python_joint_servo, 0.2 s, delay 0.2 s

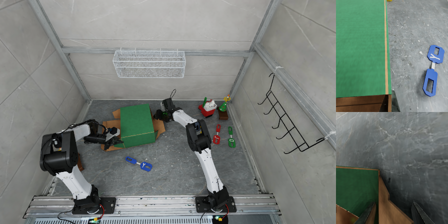R joints 24 145 118 -23 -21 31, 546 10 27, 39 57 -72, 14 -81 -57, 47. L joints 10 105 61 -51 60 95, 314 214 83, 11 -86 -50, -99 -14 2, 3. Camera -124 -42 876, 65 -2 -76, -1 -100 2
right.servo_j([0.424, 2.526, 2.053, -0.409, -0.368, 0.544])
right.gripper.move(0.047)
left.servo_j([0.181, 1.830, 1.064, -0.887, 1.040, 1.651])
left.gripper.move(0.003)

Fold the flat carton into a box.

right.servo_j([0.466, 2.499, 2.056, -0.405, -0.352, 0.575])
right.gripper.move(0.048)
left.servo_j([0.169, 1.849, 1.063, -0.879, 1.010, 1.637])
left.gripper.move(0.000)
